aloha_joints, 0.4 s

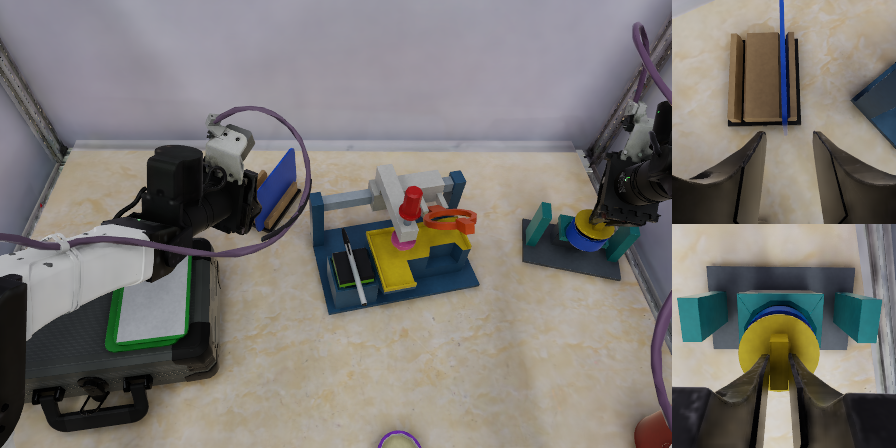R joints -17 114 96 -36 -2 -2, 477 -445 128, 55 -13 -82, -24 -97 -1, 12. L joints -16 109 69 14 9 5, 509 135 121, 79 -40 -45, -45 -89 0, 34. Camera 8 5 719, 61 -2 -79, -1 -100 2
[-0.280, 1.905, 1.204, 0.238, 0.164, 0.081, 0.40, -0.291, 1.990, 1.679, -0.635, -0.034, -0.035, 0.14]

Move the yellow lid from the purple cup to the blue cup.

[-0.280, 1.905, 1.204, 0.238, 0.164, 0.081, 0.40, -0.288, 1.995, 1.647, -0.597, -0.030, -0.030, 0.00]
